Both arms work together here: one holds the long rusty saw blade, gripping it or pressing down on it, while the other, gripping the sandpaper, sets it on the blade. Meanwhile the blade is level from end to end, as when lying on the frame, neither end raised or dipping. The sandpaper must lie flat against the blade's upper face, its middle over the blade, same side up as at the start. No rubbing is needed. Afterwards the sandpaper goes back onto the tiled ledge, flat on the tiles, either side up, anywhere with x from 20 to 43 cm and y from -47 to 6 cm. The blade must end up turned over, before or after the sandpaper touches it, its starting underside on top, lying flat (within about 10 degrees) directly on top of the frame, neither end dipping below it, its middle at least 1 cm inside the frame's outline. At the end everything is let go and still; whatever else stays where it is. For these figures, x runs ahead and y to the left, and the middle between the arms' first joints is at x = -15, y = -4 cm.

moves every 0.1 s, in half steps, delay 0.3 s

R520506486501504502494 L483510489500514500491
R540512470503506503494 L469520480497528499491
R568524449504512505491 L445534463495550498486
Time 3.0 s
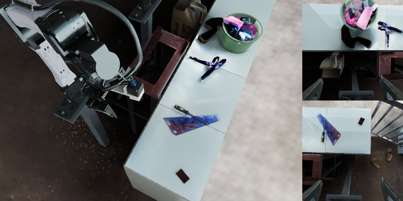C563 R484645323542589481457500410092 L561645480539590479455498411092

R588524434501516504494 L430536450491568493490
R593528430501520502492 L420540442489578493486
R592534431499522503494 L419544439489582493490
R586542433499524503491 L423550437487584494486
R582548435499524503494 L423552439486586492490
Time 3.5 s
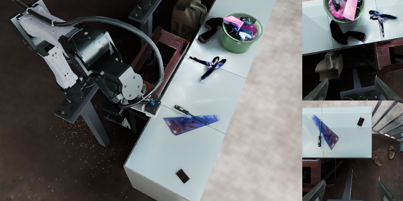C563 R495653315536592484454503411080 L553653477531590471437497422072

R579558438499524503491 L426554440485586493486
R575564439499524503494 L424554441485586493490
R571570445500522504491 L427556442485584493486
R567574447501522504494 L427556444485584493490
R564580450500522504491 L428558446483584494486
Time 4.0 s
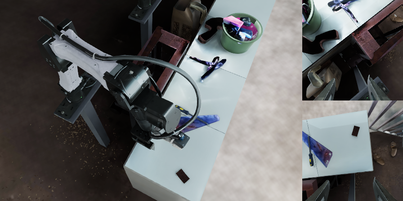C563 R511668302528594483442503418067 L538666467512589455407494463049

R561586453499522503494 L429560448483582496491
R557590459499522503500 L430564452484582497487
R553594460500522504500 L431568453485582499490
R546580468499520503500 L440558461485572499486
R541566472498518501500 L449548466485562499490
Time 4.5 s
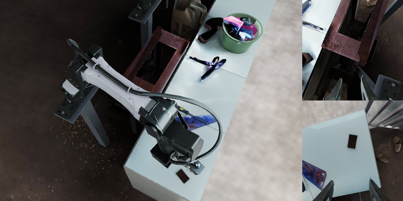C563 R522687294521596484434502425054 L526680458490586450401494510028

R530540478496514500500 L462530474487546499495
R529522480495512498500 L469520480487534501500
R524504484493508498500 L479508484490522502500
R521496488492504497500 L485500489493514503500
R516492492494502496500 L490496491493508503500
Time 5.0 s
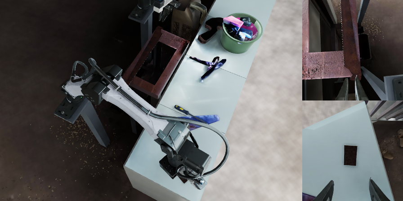C563 R528707289514598486425501434054 L515693451468584456415496553010

R514492492494502496500 L490494491493506503500
R514492492495502498500 L490494491493504503500
R513492495 L490494491493504503500
R513492495 L493496492494502502500
R506496498 L494498496
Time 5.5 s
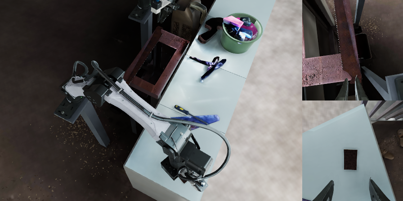C563 R530708288514598485424501435054 L514694451466584457419497559010

L497498499
hold
hold
hold
hold
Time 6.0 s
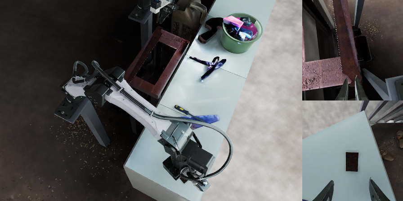C563 R531707287515597482423500436054 L513694450464582456420497560010

hold
hold
hold
R504508494 L500512496
R509516490 L498524490
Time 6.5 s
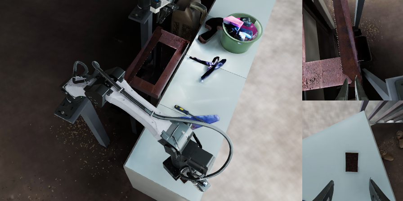C563 R531707287515597482423500436054 L513694450465582455420498560010

R510534488 L496544489
R508546488500502500500 L495558491504498505500
R505542490 L493558498507496508490
R498536494 L493550503507496508490
R491534499 L494536502507498506500
R486538503504502505500 L494528502506498504500
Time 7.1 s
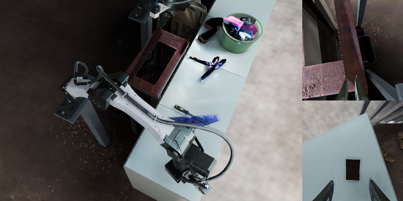C563 R533711286515597482423500436054 L513699447466582453421502561010

R486540503504502505500 L496524501506498504500
R486542503504502505500 L497524503506498504500
R484542504504502505500 L499524503506496504500
R484542504504502505500 L498524505505496502500
R484534504504502505500 L498518505503498503500
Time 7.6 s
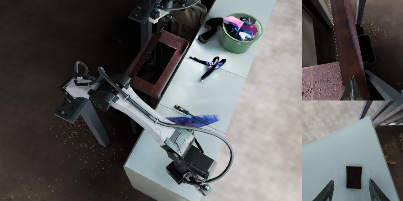C563 R535714284517597481423501436054 L512706447465582454421500561000

R484528504 L498514505506498504500
R486524503 L498514507508498503500
R486522503 L498514507508498503500
R486522503 L498514507508498503500
R486522503 L498514507508498503500
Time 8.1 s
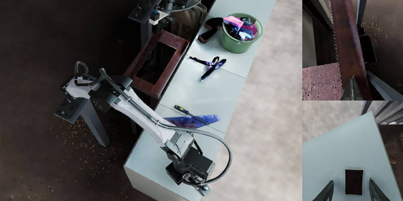C563 R535718285516597481423500436054 L512708447465581453420501561000

R488516502501500504485 L499512509507498502500
R491514505501500504485 L502512510509498501500
R490514508503500503493 L502512510509498501500
R488508507 L503512507508498499500
R488508507504500505500 L504512509508498499500
R488508509504500505500 L504512509508498499500
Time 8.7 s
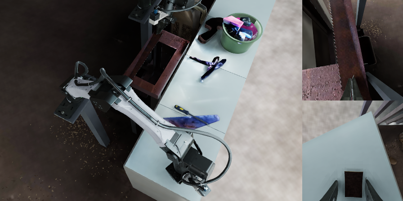C563 R535718284517597480423500436041 L512708446464580453421500561000

R490508508504500505489 L504512509508498499500
R490506508504500505489 L504512509508498499500
R492506507503500503485 L502512510508498499500
R491506505503500503489 L502512510508498499500
R491506505501500504492 L502512510508498499500
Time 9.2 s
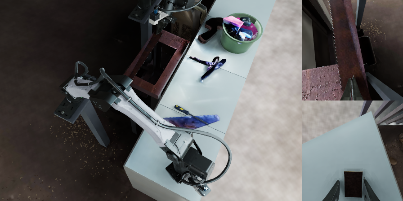C563 R535718284517597480423500436033 L512708446464580453421500561000

R493506505501498504493 L502512510508498499500
R493506505501500504493 L502512510508498499500
R493506505 L502512510508498499500
R493506505 L502512510508498499500
R493506503 L502512510508498499500
R493506503 L504512509508498499500
R493506503 L502512510508498499500
R493506505 L502512510508498499500
R493506503 L504512509508498499500
R493506503 L502512510508498499500
R493504503 L502512510508498499500
R495506504 L502512510508498499500
R494506502 L504512509508498499500
R494504502 L502512510508498499500
R494504502 L502512510508498499500
R494480502 L502512510508498499500
R494456502 L502512510508498499500
R500430500 L502512510508498499500
R517404489495498493490 L502512510508498499500
R532388488489498483490 L504512509508498499500
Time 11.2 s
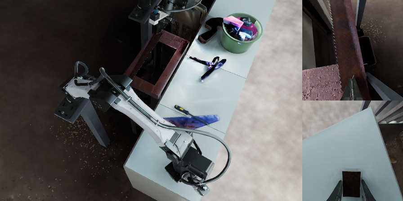C563 R533718286514597482423500437028 L512708446464580453421500561000

R538386492486500480490 L502512510508498499500
R521392533488498481490 L502512510508498499500
R520376563485498478490 L502512510508498499500
R513374591486474475490 L502512510508498499500
R513378598486452475490 L502512510508498499500
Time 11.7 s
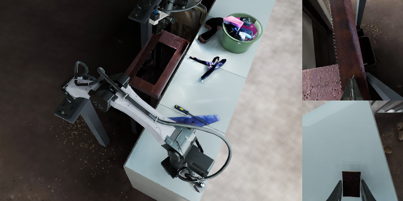C563 R527712290504599489423496437028 L512708446464580453421500561000

R505398599489436476490 L502512510508498499500
R502418602494426479490 L502512510508498499500
R501430609497420482490 L504512509508498499500
R505432614497416480490 L504512509508498499500
R505432616498414477490 L504512509508498499500
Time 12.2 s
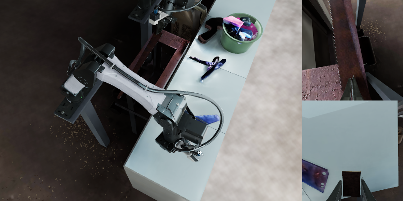C563 R522701309508599488438495422028 L512708446464580453421500561000

R503432616498414477490 L502512510508498499500
R503436614500416477490 L502512510508498499500
R503442614500416478490 L504512509508498499500
R502446617502416478490 L502512510508498499500
R500450620505416479490 L502512510508498499500
